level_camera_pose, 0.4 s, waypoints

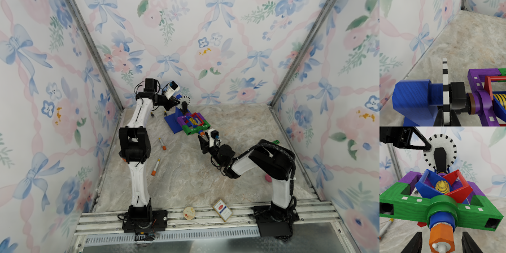R 80 714 501, -50 -1 86, 86 9 50, 41. L -65 625 676, 74 50 44, 51 0 -86, 5. Camera 859, 1 78 62, 100 -1 0
R520679375450499586586509550041 L484656419574550544551500414005

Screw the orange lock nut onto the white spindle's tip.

R520677375450499586586495550043 L484656419574550544551500414000
